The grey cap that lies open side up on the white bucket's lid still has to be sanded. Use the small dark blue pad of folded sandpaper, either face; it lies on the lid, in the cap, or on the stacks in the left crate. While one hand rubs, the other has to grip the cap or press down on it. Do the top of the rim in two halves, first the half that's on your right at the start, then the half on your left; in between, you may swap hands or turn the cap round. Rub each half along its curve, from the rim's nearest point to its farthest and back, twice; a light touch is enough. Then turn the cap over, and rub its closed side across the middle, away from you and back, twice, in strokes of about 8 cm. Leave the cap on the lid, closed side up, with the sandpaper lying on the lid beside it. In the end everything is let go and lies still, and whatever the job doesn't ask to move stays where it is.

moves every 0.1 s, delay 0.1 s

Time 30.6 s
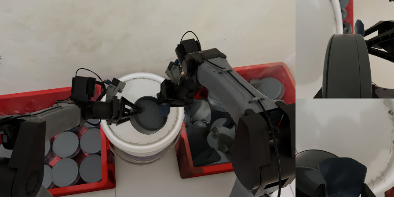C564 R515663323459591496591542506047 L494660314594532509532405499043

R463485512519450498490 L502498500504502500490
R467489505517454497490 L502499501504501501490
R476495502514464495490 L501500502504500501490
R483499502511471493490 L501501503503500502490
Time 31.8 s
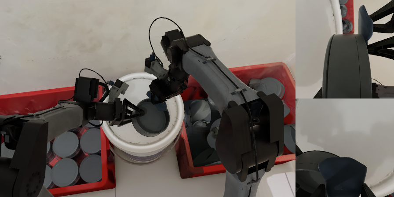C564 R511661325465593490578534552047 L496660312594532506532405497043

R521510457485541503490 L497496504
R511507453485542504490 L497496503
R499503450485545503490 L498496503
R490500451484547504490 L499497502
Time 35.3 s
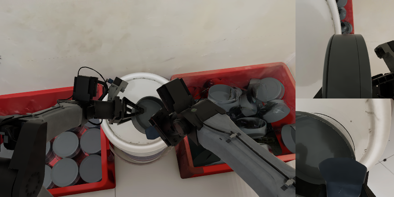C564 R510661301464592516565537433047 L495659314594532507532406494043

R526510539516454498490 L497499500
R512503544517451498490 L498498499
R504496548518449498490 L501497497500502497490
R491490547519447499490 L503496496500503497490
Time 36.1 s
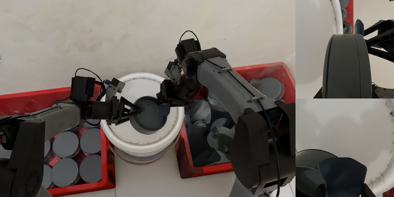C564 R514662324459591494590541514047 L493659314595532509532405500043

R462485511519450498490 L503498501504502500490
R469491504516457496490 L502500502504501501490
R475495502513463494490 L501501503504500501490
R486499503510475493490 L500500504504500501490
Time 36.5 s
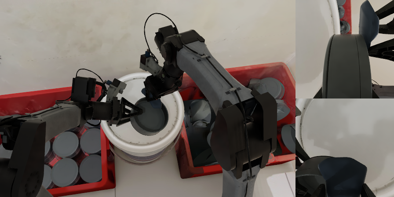C564 R505657327467594490575533558047 L494659313595529507530404499043

R495504503507484492490 L500501504503500502490
R507508502502496494490 L499501503
R516511503499505496490 L499501503
R527515498494515499490 L499501504
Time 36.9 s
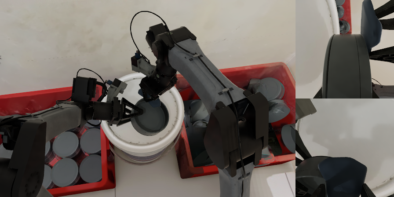C564 R504657328474596490568526569047 L495659313595530506530405497043

R536517493491524501490 L499499505
R541516482488532502490 L497497505
R539516473486536503490 L496495506
R529512462486539503490 L496495506
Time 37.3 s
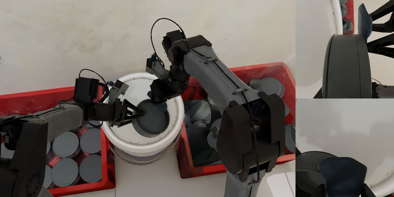C564 R512661325465593490579535550047 L496660312595532506532405497043

R521510456485540503490 L497496506
R508506452485543504490 L497496505
R498503450485545504490 L498496505
R486498453484548504490 L499497503
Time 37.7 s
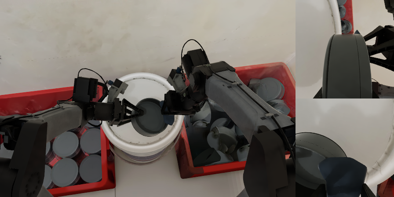C564 R519663314457590500590543512047 L495660313595531506532405494043

R476494456484549503490 L501498502
R469492466483551502490
R466491474483553501490 L502501499496499500490
R468491487482553500490 L502502497496500500490
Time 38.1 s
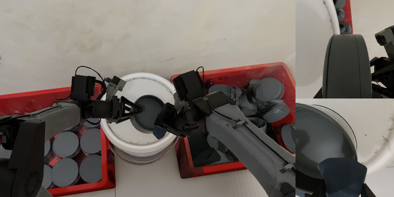C564 R512661303456589510585545473047 L494658315595530508531405492043

R470490495483552499490 L502503495494500500490
R477490502486547498490 L502503494494500499490
R480492506489541498490 L502504494493500500490
R490490504492530497490 L502505493493500500490
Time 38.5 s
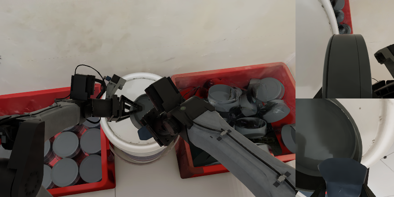C564 R503659299466593514564534431047 L494658315595530509531406489043

R498486502495520496490 L502505493493500500490
R505480502498512495490 L503505494495500500490
R509476502500508495490 L502506495497500502490
R509478504503505495490 L499509498499498504490
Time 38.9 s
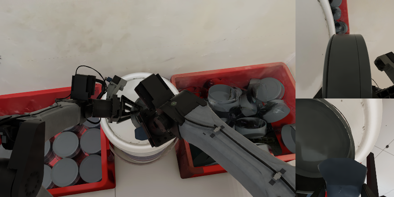C564 R501655296473596509546521414047 L495656314596526506527404494043

R508479507505504496490 L495511502501497505490
R505482510506503498490 L494513505502496506490
R502484511507502499490 L494515505502496507490
R501485511507502500490 L494515504502496507490
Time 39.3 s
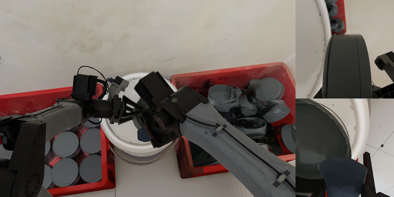C564 R503653294477597507545517412047 L496655313597524503524403496043

R502485511507502500490 L494514504502496506490
R501485510507502500490 L495512502501497505490
R501485510507501500490 L497509500500498503490
R501487509506501500490 L498505500
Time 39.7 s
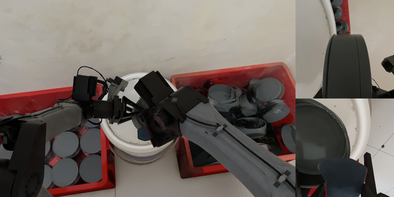C564 R503652295478597509545518412047 L495657314596529506529405494043

R501490505504501500490 L499503500
R501492502
R501494501
R500495500
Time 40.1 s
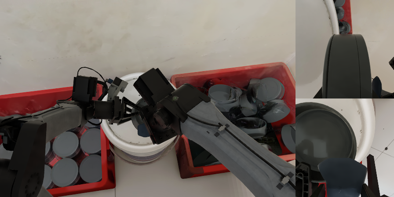C564 R504650297478597513544521413047 L495658314595530507531405494043

R500498500
hold
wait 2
R503497506500495499490 L494500496499499500490
R507495513500490498490 L488500492499497500490
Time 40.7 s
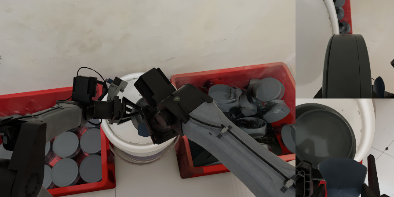C564 R504649297478597513544522413047 L495659314595530508531405494043

R512495529500476495490 L474499485500493500490
R516501542498465491490 L465494479502490499490
R509516548498454488490 L458491476503488499490
R501526549498447488490 L456491474503487499490
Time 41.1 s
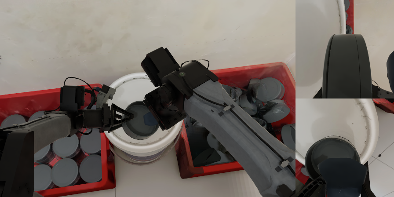C564 R508645305482598511556519420047 L487660309594531514531405500043

R489541543498445489490 L463493477504490500490
R484552540498446488490 L471493482506493500490
R479561533498452488490 L484494490507498500490
R476565528498456489490 L493494494507500500490
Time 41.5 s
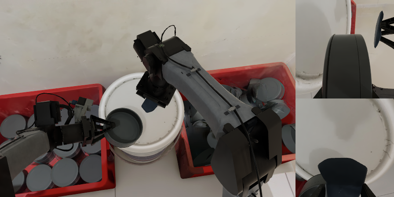C564 R505655323491600502591510461047 L472659301590532529531405508043

R476561518498464490490 L500494497506502500490
R478555513499471493490 L502495497504502499490
R487544508499481495490 L502495498502502499490
R494536504499488497490 L502496498
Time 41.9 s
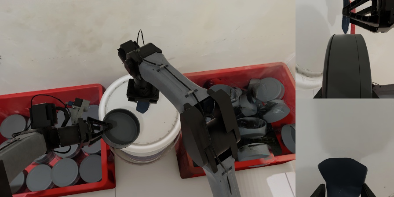C564 R497672329499600499600501493047 L471659300590531531532405504043

R499529502499493498490 L501496499
R501525499498495498490 L501495500
R503525494496497497520 L501496501
R504525492495497496520 L500496502
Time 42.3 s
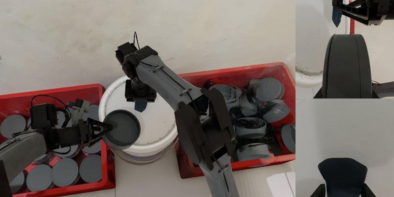C564 R495674332498600503600502499047 L471658299590531530531405504043

R504525492495498496517 L500497502
R504525492495498496500 L500498502
R504524492495498497500 L500498503
R503524492495498497500 L500498502
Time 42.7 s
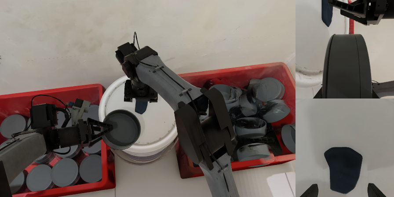C564 R496675332499600502600501499065 L472658299591530530531405503043

R503516492495498497500 L500498502
R501503495497498499500 L500498502
R506481497500501506500 L499499502
R511466499501503513500
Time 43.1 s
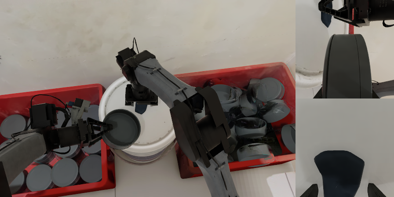C564 R496680330501600499600499500065 L472658299591530530531405503043

R520453495502507526506 L502499502500500499490
R528442499506512539506 L504499502499500498490
R531438494506514547500 L512495506495499493490
R527441486505513551500 L522492508491500489490
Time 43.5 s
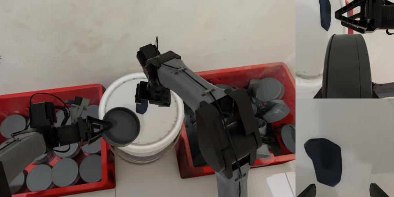C564 R503675329485599501599515494070 L471657301590530531531405501043

R518449476503511553500 L533490506482501483490
R513454469502510555500 L539493502472501478490
R509456465503510556500 L539498501464500477490
R507455461502510557500 L537507500456500477490
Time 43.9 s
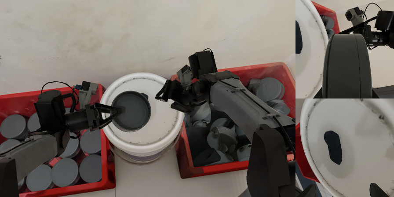C564 R516663325438576519574565481070 L481646310595512530518403484043

R504457455500509556500 L527513499456499483490
R503461451498508555500 L517517500460498488490
R500469452492504547500 L507516501471496493490
R500482454482500538500 L503515502480495497490
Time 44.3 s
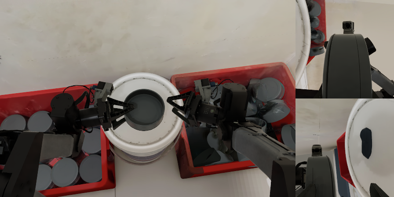C564 R518653317413528540528596495070 L490645310597502523500400509043

R500492468478497525500 L501515502485495499490
R501501481477497515500 L501514501490495500490
R501500491484497508500 L501513502493495501490
R502496495493498505500 L501513502494495501490
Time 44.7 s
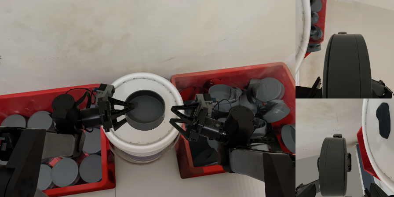C564 R518650308408511538504598482070 L490645311597502523498402519043

R502496496497498503500 L500513501495496501490
R502496497498499502500 L499510500496497500490
R501497497 L499505500
R501497497
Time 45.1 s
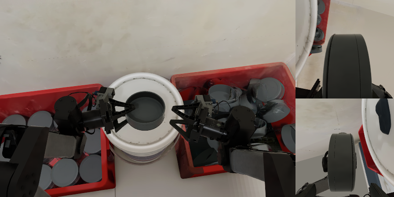C564 R518650308407510537502597477070 L490648311596504527498403524043

R501497498
R500497499
R500497500
hold
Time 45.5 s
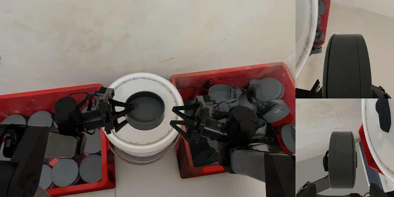C564 R518649307407510536501597477070 L490648311596504527497403524043

hold
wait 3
R496500501501499500500
R492500502500498500500
R483501504500495500500
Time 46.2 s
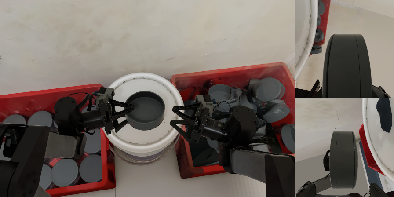C564 R518649307407509536501597477070 L490648311596504527497403524043

R475501506499493501500
R470501510500492501500
R470501513499492502500
R476502513499494502500
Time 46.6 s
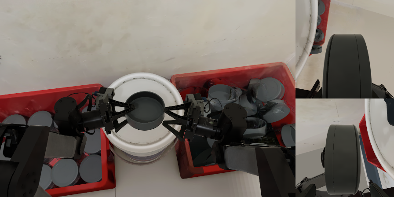C564 R512649307404509528502598478070 L490648311596504527497403524043

R480503511498496501500
R487502509
R491501508
R495502508
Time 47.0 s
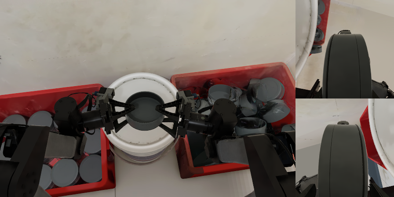C564 R506649308403507522502598478070 L490648311596504527497403524043

R495502507
R495502507499500500460
R495502507499500500460
R497502506499501500460
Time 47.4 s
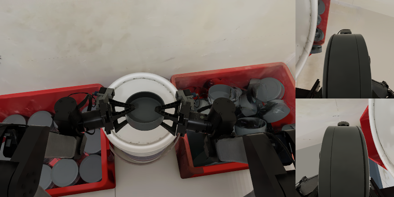C564 R505649308403507521502597478051 L490648311596504527497403524043

R497501504500501500460
R498500504500501500460
R498500503500501500460 L501499499
R499500503 L502499498
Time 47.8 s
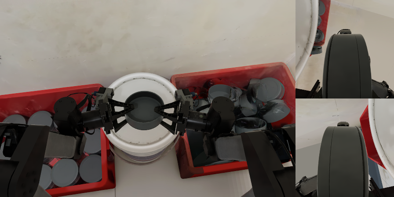C564 R505650309402507520502597478043 L490648311596504528497403524043

R499500503 L502499498
R499500502 L502499498
R500500503 L502499498
R500500503 L502499498
R499500502 L502499498
R499500502 L502499498
R500500502 L502499498
R500500502 L502499498
R500500502 L502499498
R500500502 L502499498
R500500502 L502499498
R500500502 L502499498
R500500502 L502499498
R500500502 L502499498
R500500502 L502499498
R500500502 L502499498
R500500502 L502499498
R500500502 L502499498
R500500502 L502499498
R500500502 L502499498
R500500502 L502499498
R500500502 L501499498500501500531
R500500502 L499499497500500501531
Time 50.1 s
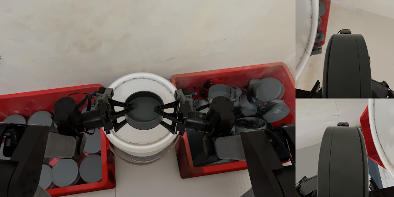C564 R505650309402507521502597477043 L490649312596504528497403524045

R503502499502501498490 L489498496500496502525
R508502494505498496490 L476497497501491503500
R516506487511495491490 L473498502504491510500
R522503482520492488490 L472502508505492518500
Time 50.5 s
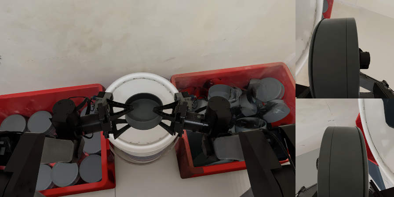C564 R505655309404514523506595468043 L488650308596508528499405532072

R529500480530490485490 L485501520514500530500
R528496479538486485490 L495497536524508540500
R524490483541485488490 L501502545529515547500
R520488489541486491490 L505510544527520551500
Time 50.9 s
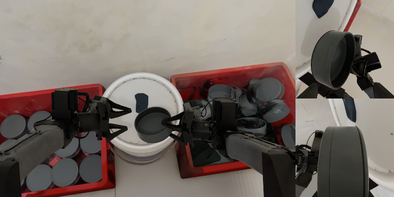C564 R513663302407533518526591468043 L487653308591537520524415546072

R513486495534489496490 L503523543520519553500
R507485499527492499490 L500528542514518554500
R504483500519494503490 L497528542511517555500
R503482500513496505490 L495527542509516555500
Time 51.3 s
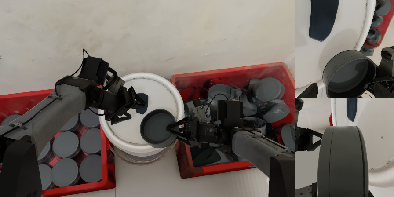C564 R517665300409538517538592493043 L494657316566575505571435526072

R502482499509497506490 L492525541508515553500
R502482499508498506490 L490523540507514551500
R502482499507498506490 L487517535507510540500
R500484498505498506490 L485512531508507530500
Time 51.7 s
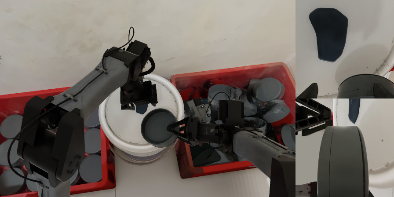C564 R518664301410538518539592499043 L500665323524597495597477509072

R498488497503497506490 L482504523507503519500
R497491497501498506490 L482500519506502512500
R498493498500498504490 L485499513504501508500
R499496499 L487500510502501507500
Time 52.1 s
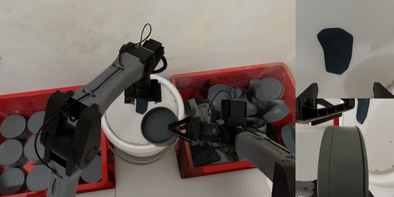C564 R518661300408534518535594503043 L499667327508600499600492504072

L488500509502500506500
L489501509502500505500
L491501508502500504500
L493500506
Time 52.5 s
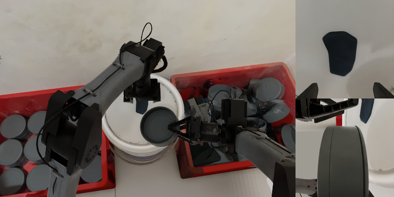C564 R518660300407532517533594503043 L498667329504600500600496503072

L495500503
L497500501
L498500501
hold
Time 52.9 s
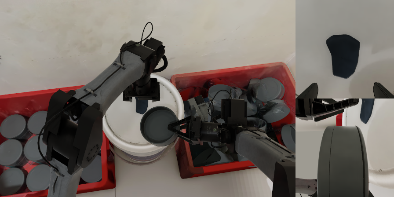C564 R518660300407532517533594503043 L497668329502600501600498502072

hold
hold
hold
hold
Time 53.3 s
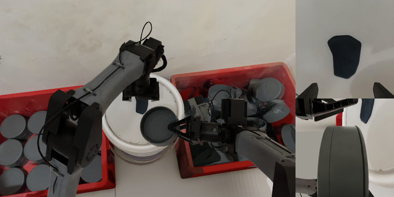C564 R518660300407532517533594503043 L496668330502600501600498503072

hold
L500506503
L500513506
L500522508499499500500
L500527511
L500526508
L500522503
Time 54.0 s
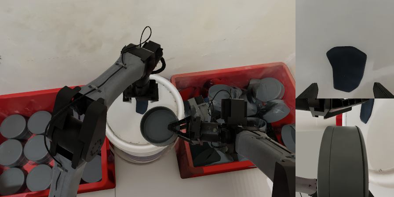C564 R518660300407532517533594503043 L496675332501600499600499504072

L499517497498500500500
L497518491496500501500
L496517490495500502500
L497513490496500501500
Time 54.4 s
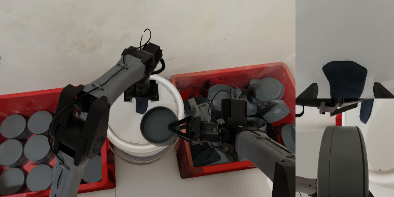C564 R518660300407533517534594503043 L496678334502600501600498504072

L497510492497500501500
L497509492497500501500
L497509492
L497509492
L497509492
L497509492497500501500
L497509492497500501500
L497509492497500501500
L497509492497500501500
L497509492497500501500
L497509492497500501500
L497510493497500501500
L497511494497500501500
L497511494497500501460
L497512495496500501460
